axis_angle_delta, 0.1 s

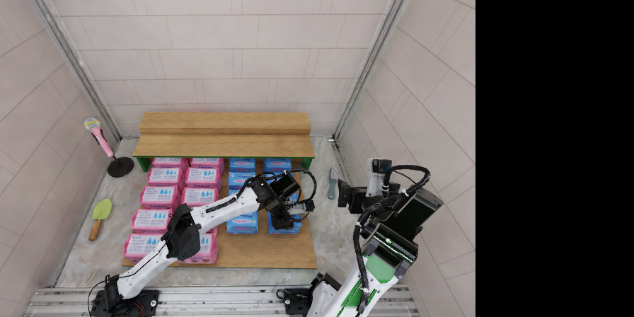R 234 -391 339, 93 -4 -36, 2 100 -5, 92. L 245 -243 77, -1 -49 -87, 100 -3 0, 57. Camera -105 -59 860, 64 0 -77, -1 -100 -1

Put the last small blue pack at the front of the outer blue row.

right position: 0.3 -0.3 -0.6; rotation: 0.94 -0.14 0.31 3.2; gripper: 9.3
left position: -0.1 -0.1 -0.5; rotation: 0.69 0.64 -0.34 0.4; gripper: 1.7
